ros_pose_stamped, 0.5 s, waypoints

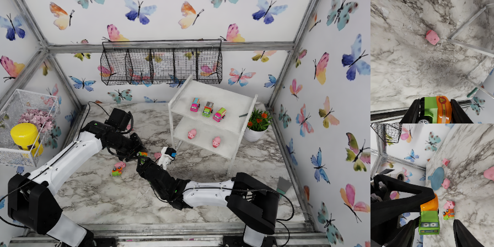R 275 95 175, 79 53 -31, -1 -50 -87, 49. L 310 113 179, 18 -43 -88, 43 -78 46, 37. Camera -122 -61 893, 63 -1 -77, -1 -100 0
right_pose: {position: {x: 0.2751, y: 0.0952, z: 0.1747}, orientation: {x: -0.779, y: 0.221, z: -0.377, w: 0.449}}
right_gripper: {position: 0.0486}
left_pose: {position: {x: 0.3103, y: 0.1134, z: 0.1794}, orientation: {x: 0.942, y: 0.235, z: 0.037, w: 0.237}}
left_gripper: {position: 0.0368}

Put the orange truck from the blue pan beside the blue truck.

right_pose: {position: {x: 0.2824, y: 0.0947, z: 0.1787}, orientation: {x: -0.770, y: 0.224, z: -0.382, w: 0.458}}
right_gripper: {position: 0.0489}
left_pose: {position: {x: 0.3101, y: 0.1132, z: 0.1794}, orientation: {x: 0.941, y: 0.237, z: 0.037, w: 0.239}}
left_gripper: {position: 0.0331}
